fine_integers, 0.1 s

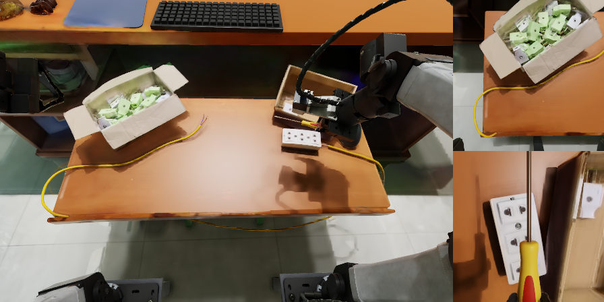R 359 -250 115, 30 17 -94, 92 -31 24, 16. L 275 274 324, 50 0 -87, -1 -100 0, 93. Camera 53 0 572, 47 -3 -88, -3 -100 2
35941,-24994,11475,24439,18242,5350,1629,27500,27405,32408,30341,-141,8081,9320

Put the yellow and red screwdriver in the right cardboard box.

40694,-27293,12968,23736,16556,6050,0,27502,27404,32412,30340,-141,8083,9320
